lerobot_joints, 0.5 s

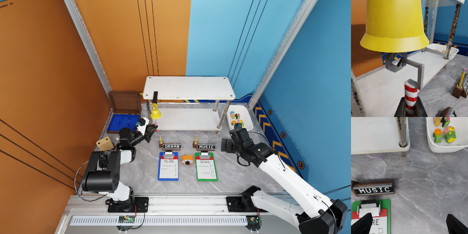R joints 28 55 50 -48 22 25, 258 -240 178, 66 -8 -75, -10 -99 2, 92. L joints 2 87 27 59 49 1, 366 182 187, 67 -74 -2, -74 -67 0, 13. Camera -143 75 863, 65 -1 -76, -1 -100 1
{"right_j1.pos": 27.5, "right_j2.pos": 55.3, "right_j3.pos": 50.0, "right_j4.pos": -47.8, "right_j5.pos": 21.8, "right_j6.pos": 25.5, "right_grip.pos": 96, "left_j1.pos": 1.5, "left_j2.pos": 87.4, "left_j3.pos": 26.5, "left_j4.pos": 59.1, "left_j5.pos": 49.3, "left_j6.pos": 1.1, "left_grip.pos": 13}

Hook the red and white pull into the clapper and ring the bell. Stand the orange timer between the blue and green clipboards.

{"right_j1.pos": 13.0, "right_j2.pos": 56.1, "right_j3.pos": 56.8, "right_j4.pos": -53.7, "right_j5.pos": 7.5, "right_j6.pos": 10.6, "right_grip.pos": 97, "left_j1.pos": 1.5, "left_j2.pos": 87.4, "left_j3.pos": 26.5, "left_j4.pos": 59.1, "left_j5.pos": 49.3, "left_j6.pos": 1.1, "left_grip.pos": 0}
